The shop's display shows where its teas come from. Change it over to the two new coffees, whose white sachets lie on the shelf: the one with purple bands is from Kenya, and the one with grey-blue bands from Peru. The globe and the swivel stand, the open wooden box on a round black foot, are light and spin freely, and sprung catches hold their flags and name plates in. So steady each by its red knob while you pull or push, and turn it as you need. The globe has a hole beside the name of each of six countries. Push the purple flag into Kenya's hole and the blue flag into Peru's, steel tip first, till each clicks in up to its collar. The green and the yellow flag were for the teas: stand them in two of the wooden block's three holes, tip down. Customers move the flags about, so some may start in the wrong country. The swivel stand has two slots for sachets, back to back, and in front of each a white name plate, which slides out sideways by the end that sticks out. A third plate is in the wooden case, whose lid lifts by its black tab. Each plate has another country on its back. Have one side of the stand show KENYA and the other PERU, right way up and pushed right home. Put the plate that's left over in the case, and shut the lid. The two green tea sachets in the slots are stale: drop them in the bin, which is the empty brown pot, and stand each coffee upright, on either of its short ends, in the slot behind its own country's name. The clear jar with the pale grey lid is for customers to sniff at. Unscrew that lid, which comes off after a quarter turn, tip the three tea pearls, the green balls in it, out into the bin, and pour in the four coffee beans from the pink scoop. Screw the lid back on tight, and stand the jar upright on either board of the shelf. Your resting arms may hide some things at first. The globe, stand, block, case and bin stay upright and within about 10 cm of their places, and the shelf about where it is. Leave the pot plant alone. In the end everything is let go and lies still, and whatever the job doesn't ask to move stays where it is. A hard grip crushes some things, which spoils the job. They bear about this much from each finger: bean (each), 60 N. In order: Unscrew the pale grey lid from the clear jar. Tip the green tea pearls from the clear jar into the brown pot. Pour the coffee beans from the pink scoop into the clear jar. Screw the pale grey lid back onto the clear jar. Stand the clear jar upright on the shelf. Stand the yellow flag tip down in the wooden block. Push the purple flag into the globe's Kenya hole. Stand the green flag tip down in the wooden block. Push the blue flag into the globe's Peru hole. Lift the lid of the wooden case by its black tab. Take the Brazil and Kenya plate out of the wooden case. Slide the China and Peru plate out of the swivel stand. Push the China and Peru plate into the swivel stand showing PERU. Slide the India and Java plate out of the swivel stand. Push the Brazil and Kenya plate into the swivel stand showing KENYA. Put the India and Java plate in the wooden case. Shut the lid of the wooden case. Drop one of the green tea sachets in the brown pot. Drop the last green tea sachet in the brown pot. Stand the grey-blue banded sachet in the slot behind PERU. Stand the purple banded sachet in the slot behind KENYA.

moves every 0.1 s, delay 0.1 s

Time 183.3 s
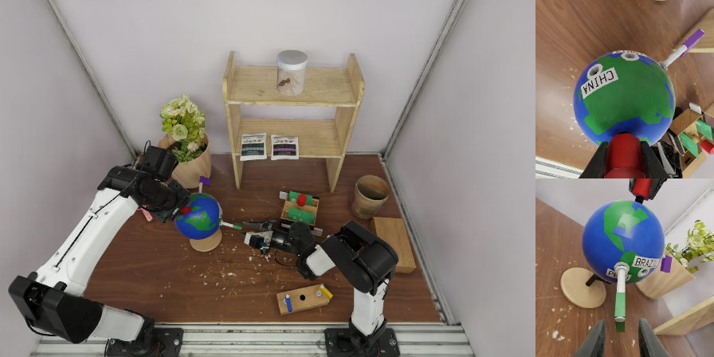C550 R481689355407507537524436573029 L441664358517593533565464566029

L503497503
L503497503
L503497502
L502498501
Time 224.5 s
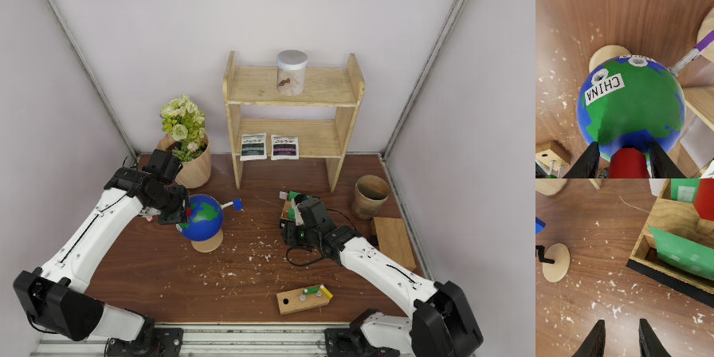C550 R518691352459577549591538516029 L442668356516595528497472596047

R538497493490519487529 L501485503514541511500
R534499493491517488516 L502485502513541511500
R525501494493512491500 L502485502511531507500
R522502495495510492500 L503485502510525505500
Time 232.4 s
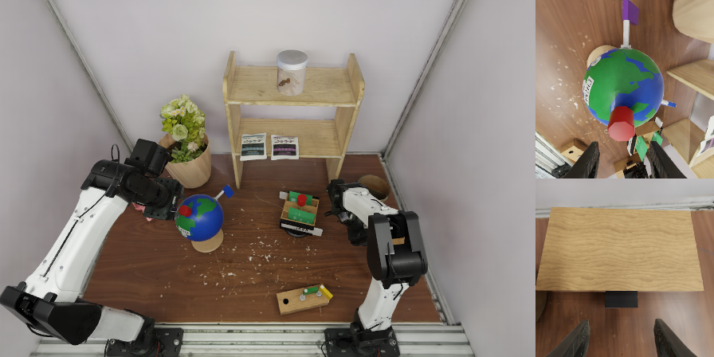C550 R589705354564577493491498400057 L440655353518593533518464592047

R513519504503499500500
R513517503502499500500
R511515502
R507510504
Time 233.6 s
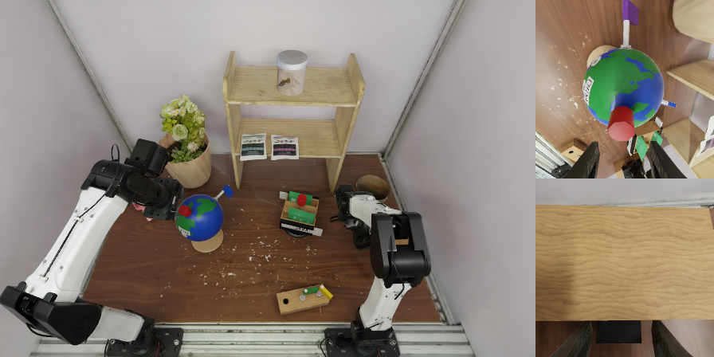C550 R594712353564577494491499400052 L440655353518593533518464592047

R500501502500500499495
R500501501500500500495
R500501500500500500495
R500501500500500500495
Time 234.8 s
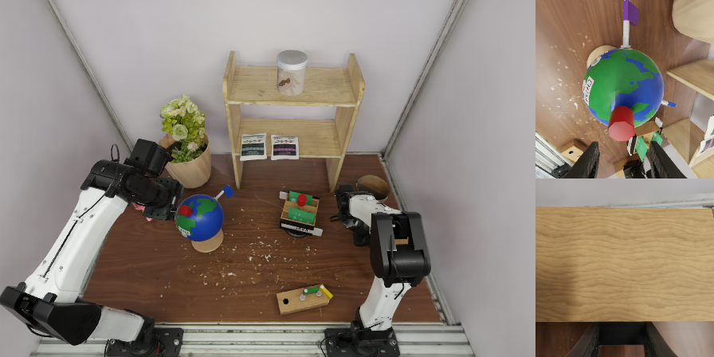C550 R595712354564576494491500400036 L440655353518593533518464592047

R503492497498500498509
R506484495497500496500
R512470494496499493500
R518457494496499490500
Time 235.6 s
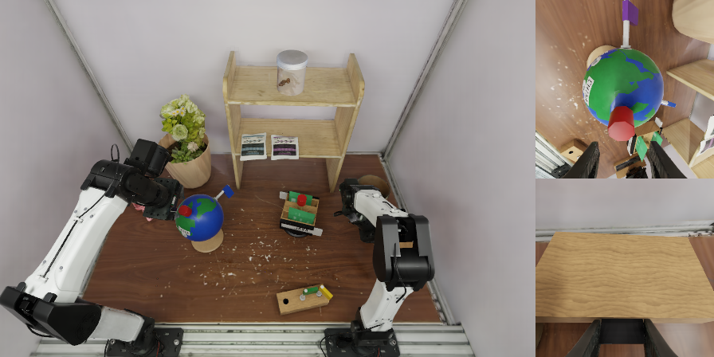C550 R600702354569572493493497400036 L440655353518593533518464592047

R550457500501498484500
R552463502502498485500
R539473503502499488500
R539481504503499489500
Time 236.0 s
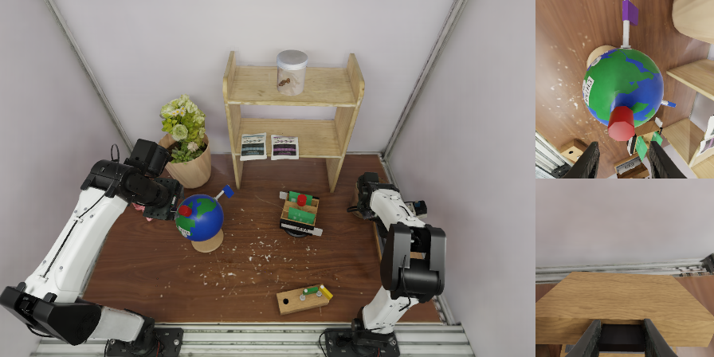C550 R614691353577563493493497400036 L440655353518593533518464592047

R540486505503498489500
R534490504504498491500
R536496503504499492500
R535500503504498493500
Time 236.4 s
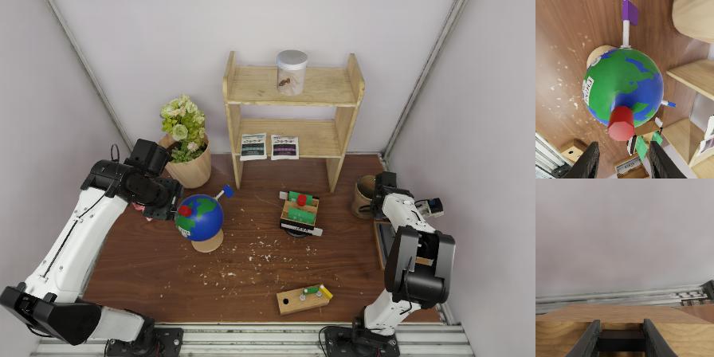C550 R625687352584554492492497400037 L440655353518593533518464592047

R527501503503498495500
R519504501503498498500
R511506498501499500500
R507506498
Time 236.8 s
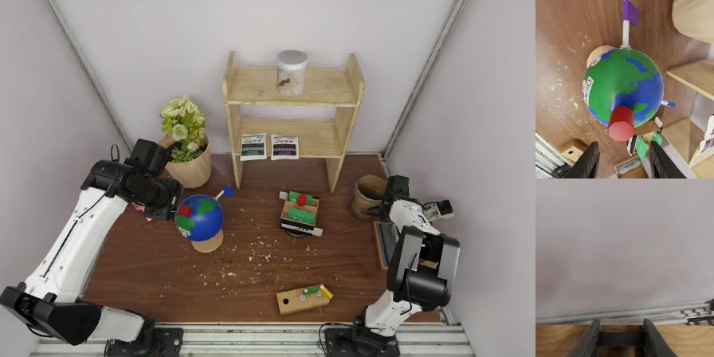C550 R633688351587549491491499400036 L440655353518593533518464591047

R504504499
R502504499
R501504499
R501504499500499502520
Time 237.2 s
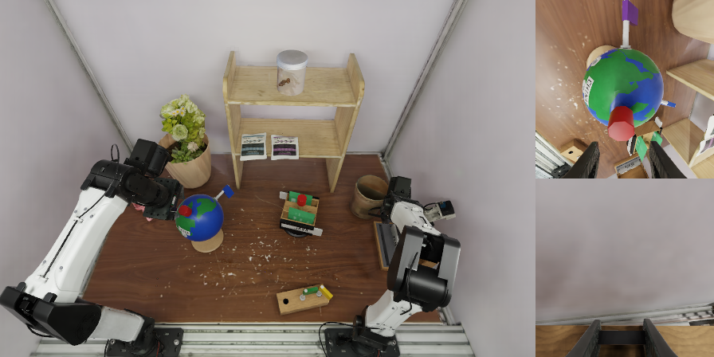C550 R634688351587549491491499400036 L440655353518593533518464591047

R501504498500499502520
R500503500501499502512
R499501503502498501500
R499500503502498501500
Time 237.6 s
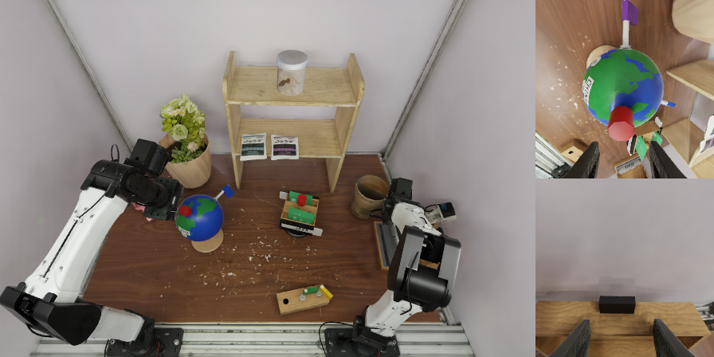C550 R635690349586549490490497401055 L440655353518593533518464591047

R499500503
R493498501
R488497499501500502500
R481492499
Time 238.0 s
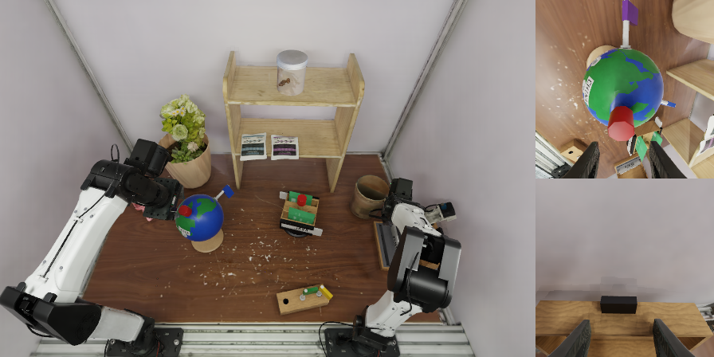C550 R635690350586550491491498400055 L440655353518593533518464591047

R476486499
R478484502
R486482504503501498500
R492483504504501497500
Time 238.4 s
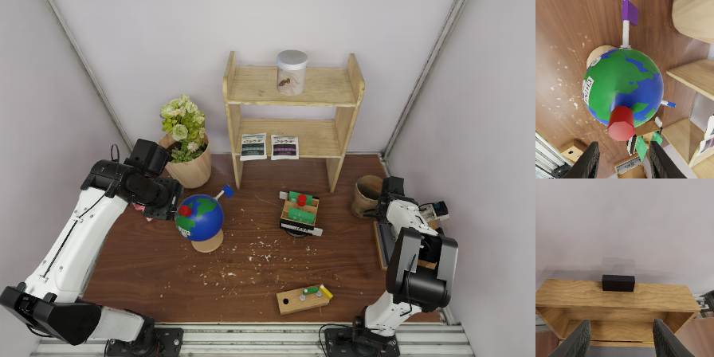C550 R629689350585552492493496400055 L440655353518593533518464591047

R496485502503501496500
R498485503503501496500
R499485503504501496500
R500485503504502496500
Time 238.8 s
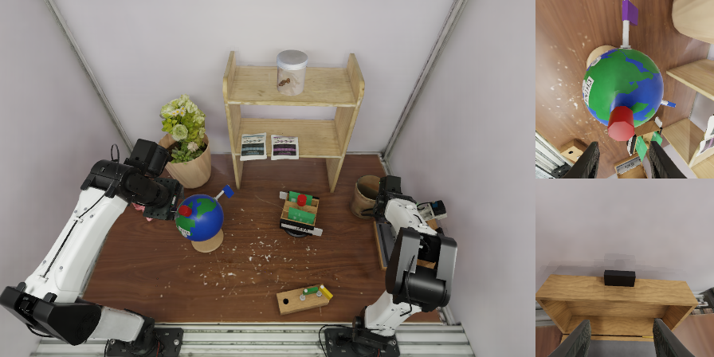C550 R627689350584553492493496400055 L440655353518593533518464591047

R500484503504502496500
R500484503504501496500
R500486502503501496500
R501490500502501496500
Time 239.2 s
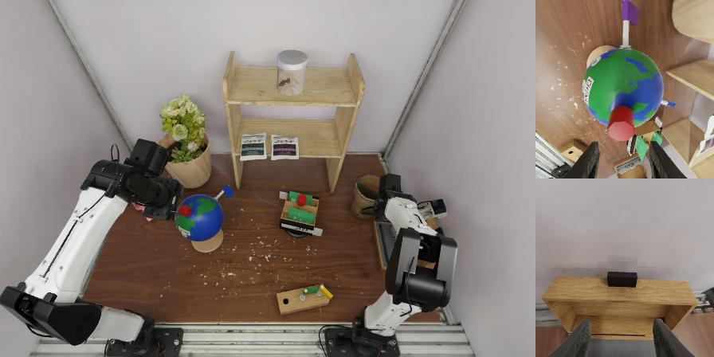C550 R627687351585553493493498400055 L440655353518593533518464591047

R502494499500501497500
R502497499
hold
hold
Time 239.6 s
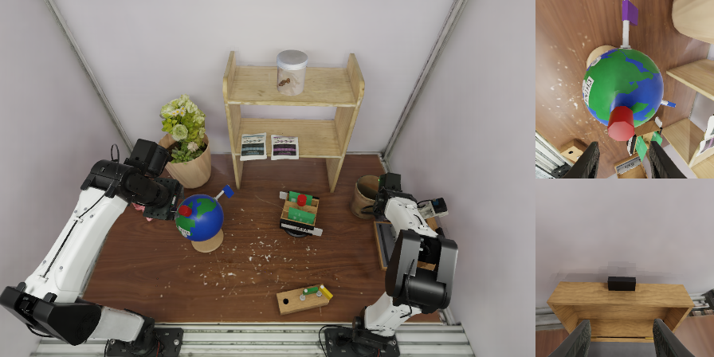C550 R627685351586550493492499400055 L440655353518593533518464591047

hold
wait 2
R497503500497498503500
R495505500493495506500
R492507499489491510500
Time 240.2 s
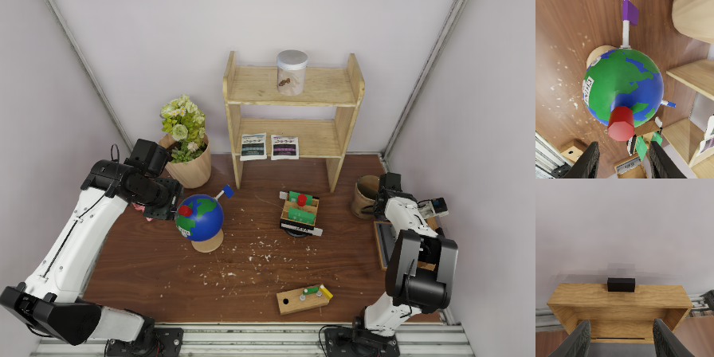C550 R627685351586550492492498400055 L440655353518593533518464591047

R490510499485488515500
R487512500483485518500
R486512501483483520500
R485514501483482521500
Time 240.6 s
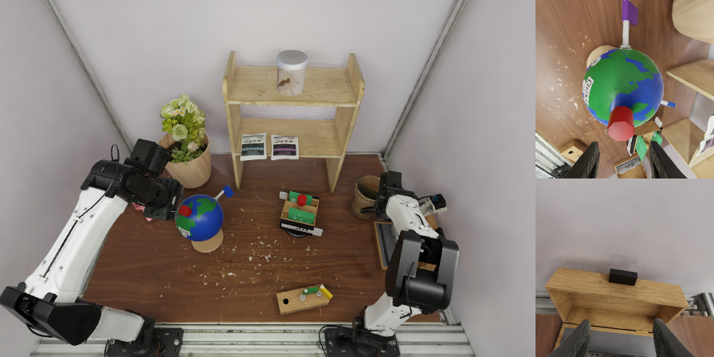C550 R625686351582557494502486401055 L440655353518593533518464591047

R485515500483481521500
R486515500484481521500
R487515499485480521500
R486515500486480522495
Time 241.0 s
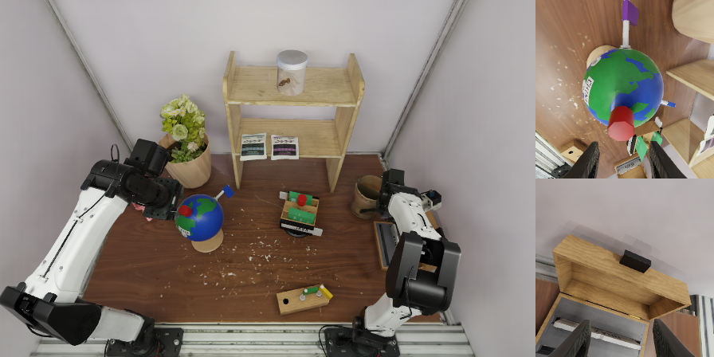C550 R622688352572569496522472407055 L440655353518593533518464591047

R486514500487479522495
R485514501488479522495
R485515501489478522495
R484515501489478522495
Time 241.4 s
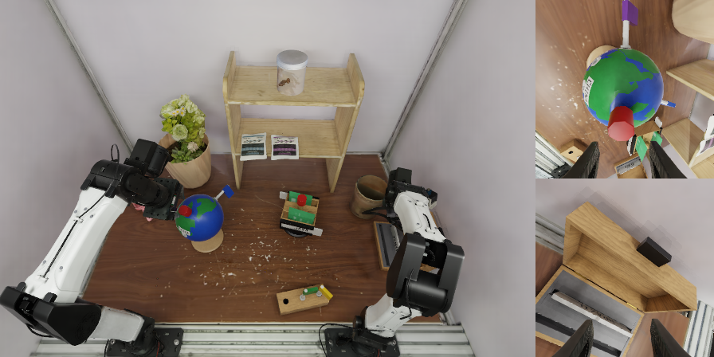C550 R619691352560580498543466416050 L440655353518593533518464591047

R484515501490477522495
R483516501491477523495
R483518501492477523495
R483518502492477524495
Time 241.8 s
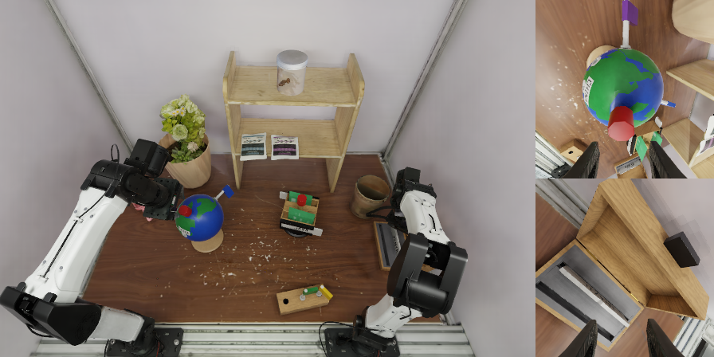C550 R617693351546589501563468430043 L440655353518593533518464591047

R482519503493476524495
R483520503493476524495
R483522502494475524495
R485522502495475523495
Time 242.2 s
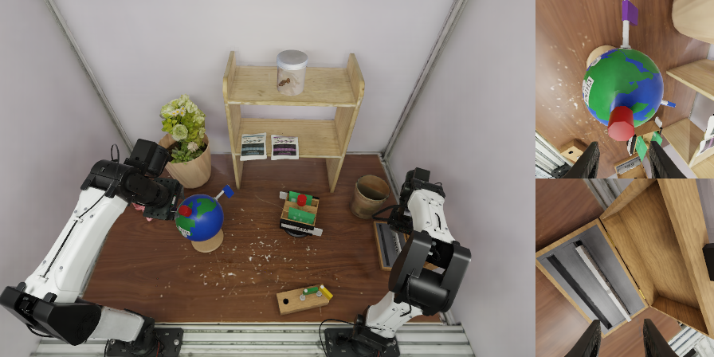C550 R614695352530595502581476446036 L440655353518593533518464591047

R486521503496474523495
R490522504496473521495
R492522505497474519495
R492519504498480515495
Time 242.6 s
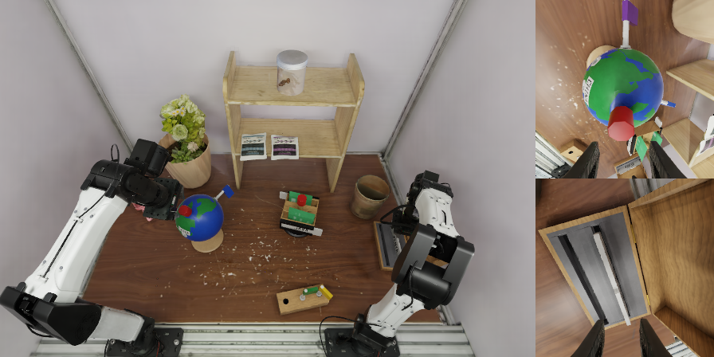C550 R614700352515599501593486467030 L440655353518593533518464591047

R493516504499483513500
R494514504500486511500
R496514505500488510500
R497516504499489510500
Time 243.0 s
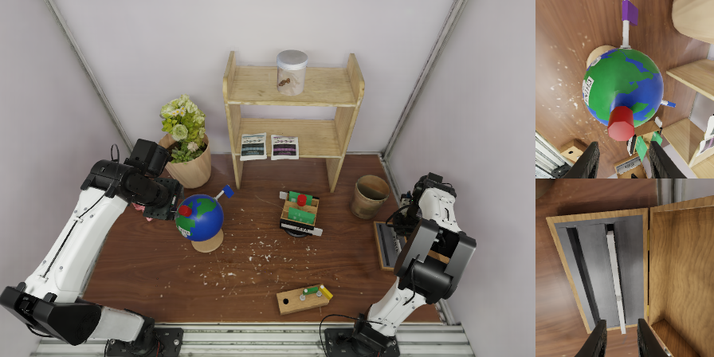C550 R614702352509600501598492482026 L440655353518593533518464591047

R497516505499491509500
R497515504499494508500
R495513503500496508500
R495510503501498508500
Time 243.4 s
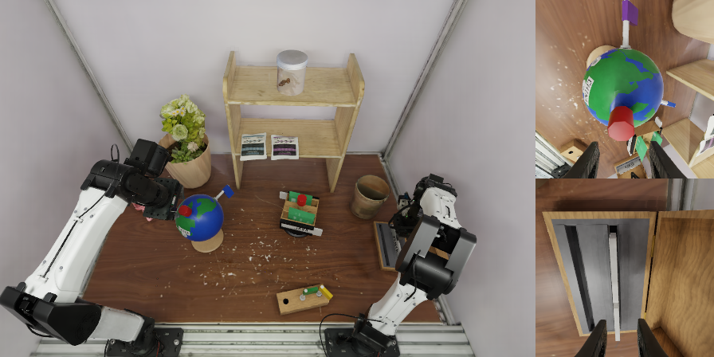C550 R615705353507600499599493489026 L440655353518593533518464591047

R495509503501499507500
R494509503501499507500
R493509502501499507500
R493509502501499507500
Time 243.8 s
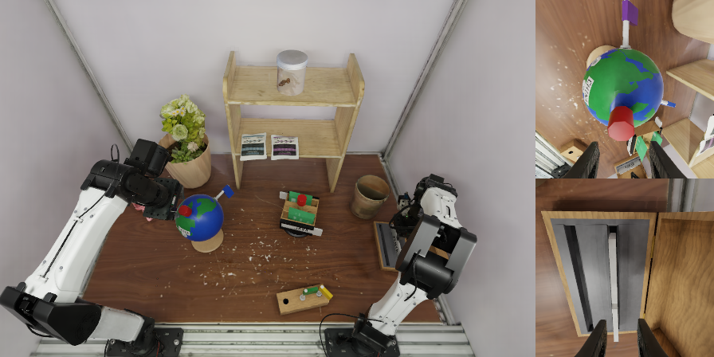C550 R616705353506600499599494490026 L440655353518593533518464591047

R494508502501499506500
R496506501501500505500
R497503501501500503500
R498502500
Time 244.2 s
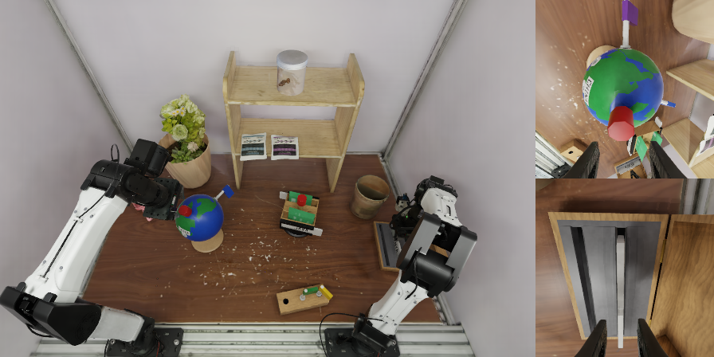C550 R614707353501600500600499491026 L440655353518593533518464591047

hold
hold
hold
hold
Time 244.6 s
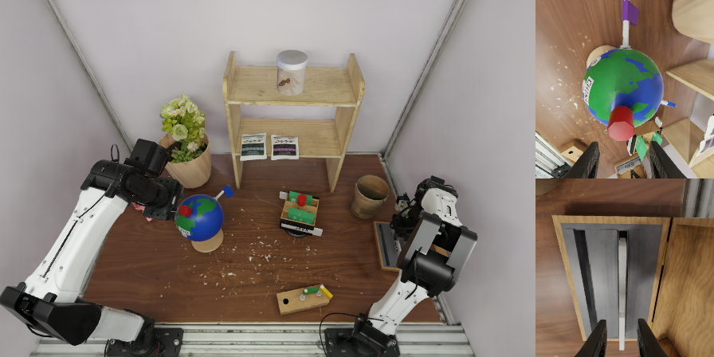C550 R614707354500600501600500491026 L440655353518593533518464591047

hold
hold
hold
hold
hold
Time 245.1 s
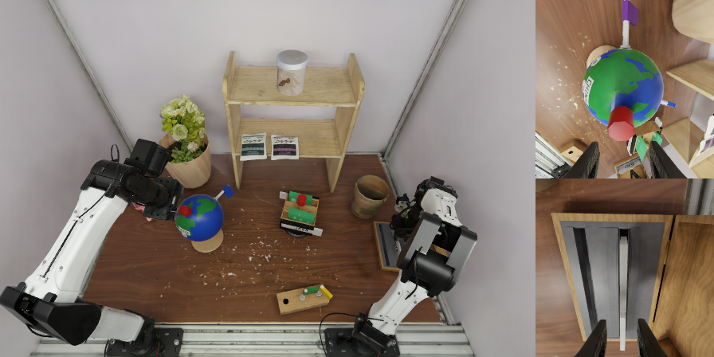C550 R614707354500600500600500491026 L440655353518593533518464591047

R502504501
R503509503502500498500
R503517502
R503523501
R503519501500500499500
R503516501
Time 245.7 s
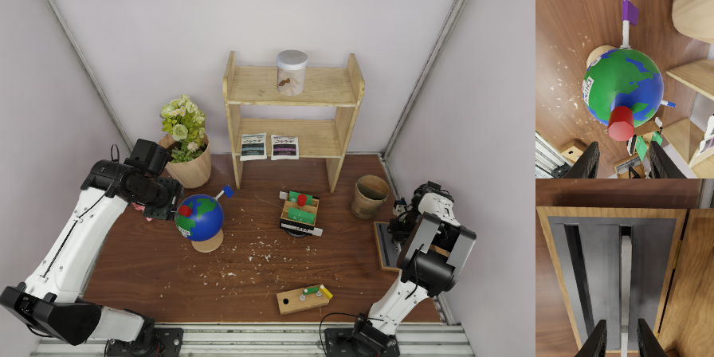C550 R613713353500600501600500491026 L440655353518593533518464591047

R503511502
R502507501
R503503501
R502502501
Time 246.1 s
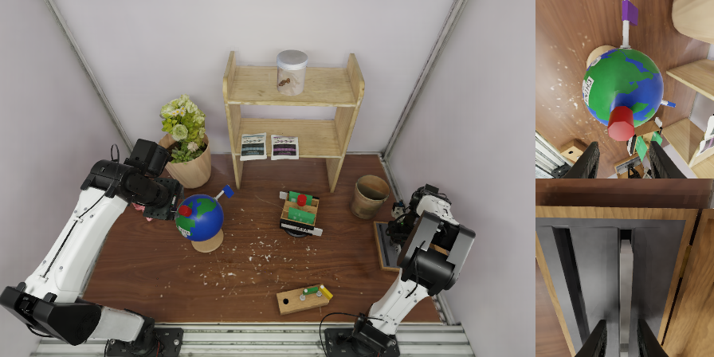C550 R614715353500600501600500491026 L440655353518593533518464591047

R501502500
R501502499
R501502499
hold
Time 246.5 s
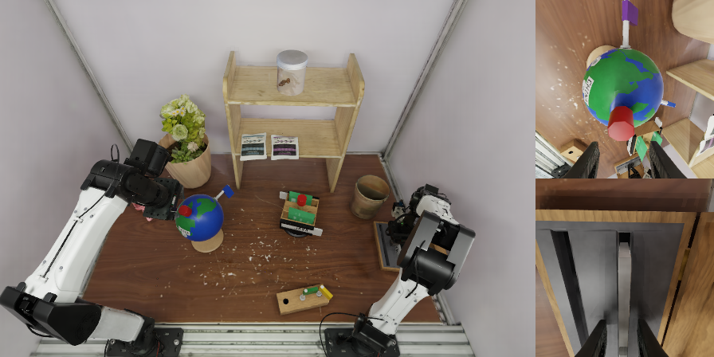C550 R614716353500600501600500491026 L440655353518593533518464591047

R501501499499500500474
R500500499499500501474
R500500500499500501490
R500500500500500501495
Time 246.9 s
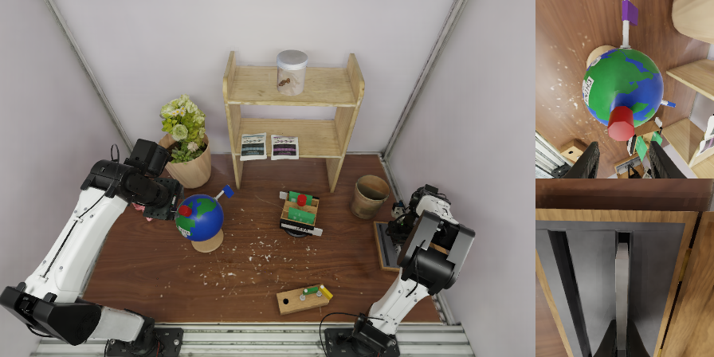C550 R614716353500600501600500491006 L440655353518593533518464591047

R500499500500500500495
R501500500499500500494
R499493497498500501494
R497486494497500502494
R497474494
R497464496
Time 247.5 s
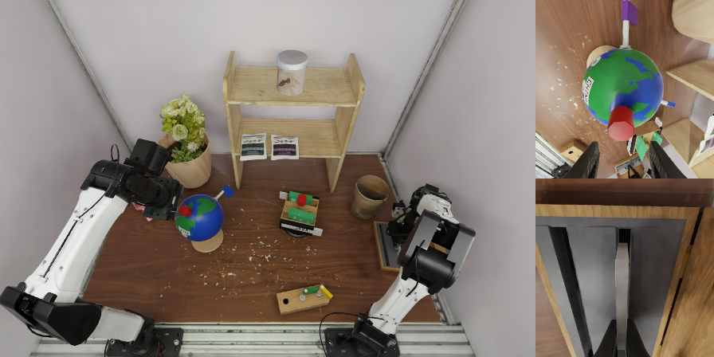C550 R614715352499600498600501491006 L440655353518593533518464591047

R499463501501500499494
R501466503503500498494
R500474501503500498494
R499480501503500498494
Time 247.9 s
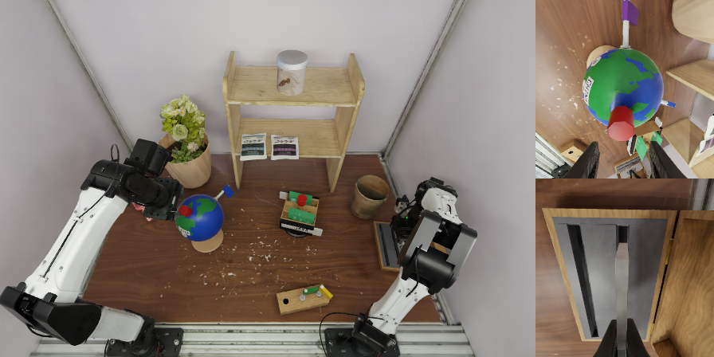C550 R614708353498600497600502491006 L440655353518593533518464591047

R499483500503500498494
R500483502504500498494
R500484503504500497494
R501484503505500497494
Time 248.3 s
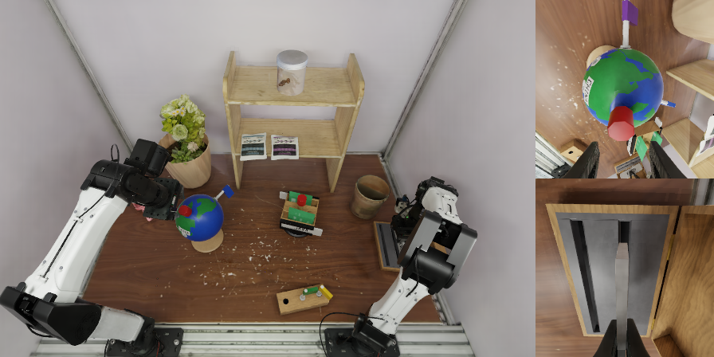C550 R614708352498600496600502491006 L440655353518593533518464591047

R501486503504500497494
R500491502503500498494
R500497502
hold
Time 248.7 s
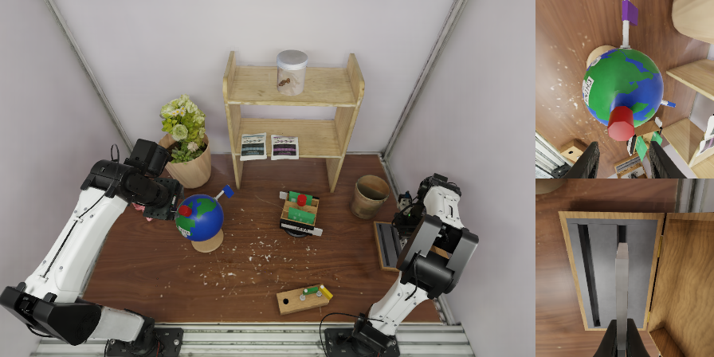C550 R614703353500600500600500491006 L440655353518593533518464591047

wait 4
R497501498499505501494
R493501497499510501494
R490501495498514501494
R487500492498515501494
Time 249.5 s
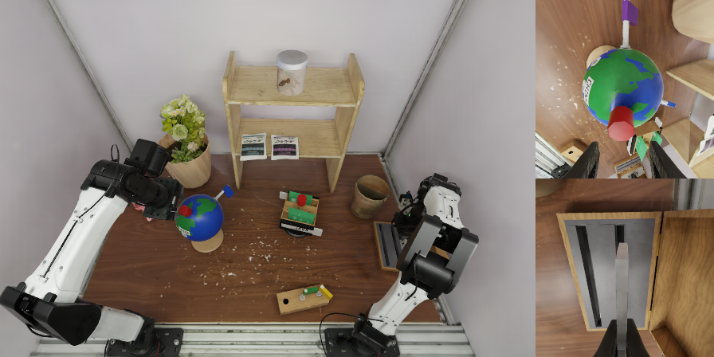C550 R614703353500600500599500486006 L440655353518593533518464591047

R484500490497516501494
R483500488497516501494
R480500488497517500494
R478501487496517500494
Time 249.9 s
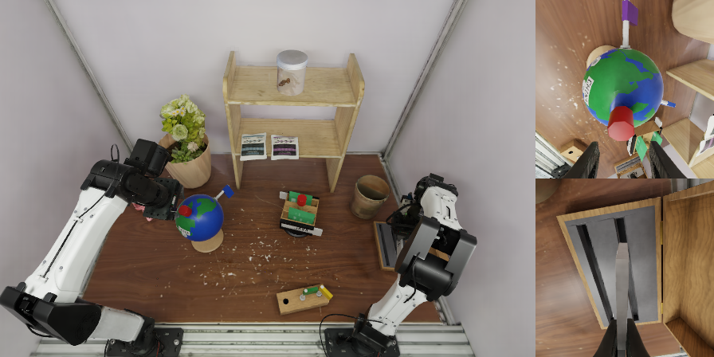C550 R611703352500600499596500472006 L440655353518593533518464591047

R476501487496517500494
R476500487496518500494
R469501485495519499494
R461501484495520498494
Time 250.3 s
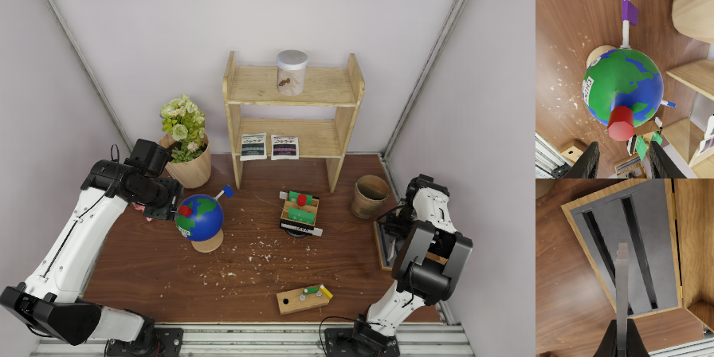C550 R604702349500600497591499458006 L440655353518593533518464591047

R456501484495521497494
R455500484495520497494
R456501485495520496494
R457502485495519496494
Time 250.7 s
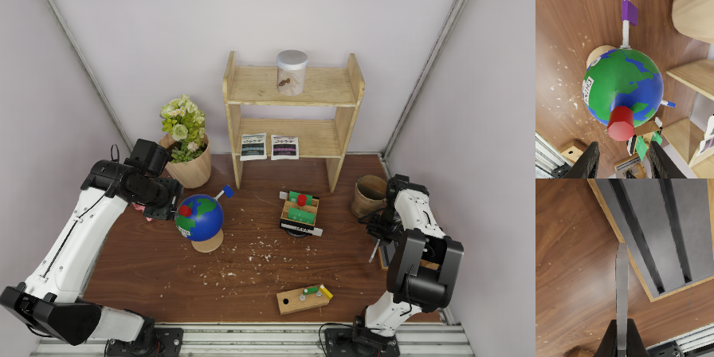C550 R590702347501600494583495445006 L440655353518593533518464591047

R469503486496515497494
R470503486497515497494
R467503485497515497494
R460503485498515496494
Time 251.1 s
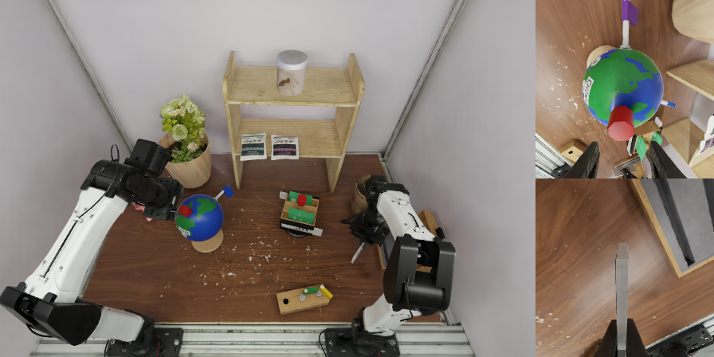C550 R578702345503600492576493435006 L440655353518593533518464591047

R468503487498512497494
R470503486498513497494
R468504486499514497494
R461504484499515497494
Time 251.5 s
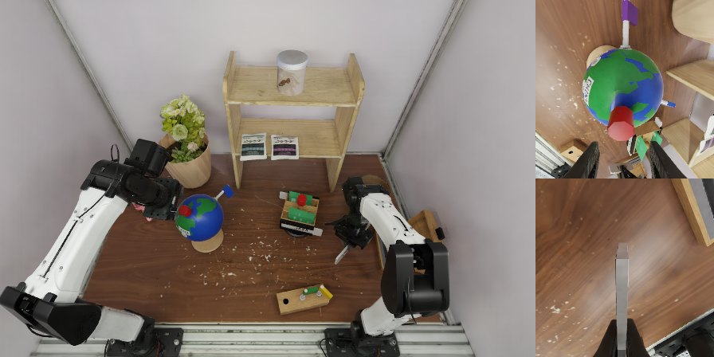C550 R566702343505600492570491429006 L440655353518593533518464591047

R469504486499513498494
R470504488500514498494
R467505487501515499494
R460506486502516499494
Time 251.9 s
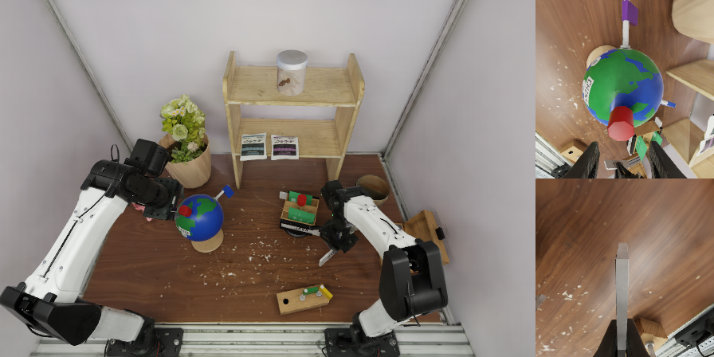C550 R554702340506600493563491423006 L440655353518593533518464591047

R468506489502513500494
R469507491503514501494
R466509492503514501494
R459510491504514502494
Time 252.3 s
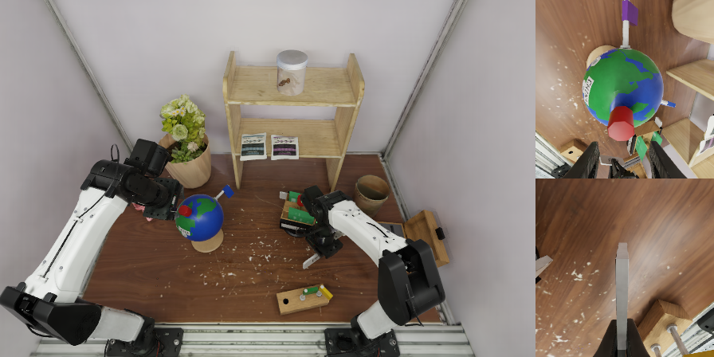C550 R543702338506600495556493417006 L440655353518593533518464591047

R466510492503512502494
R467514493502511502494
R466518493501510502494
R461522491500508502494
